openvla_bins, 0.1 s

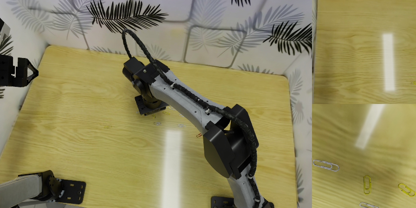R -12 23 739, 0 38 92, 94 -31 13, 31. L -351 -82 517, 6 -9 99, 99 10 -5, 93. Camera 746, 0 -38 -93

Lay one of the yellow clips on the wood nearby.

129 131 134 127 129 128 83 128 128 128 128 128 128 255
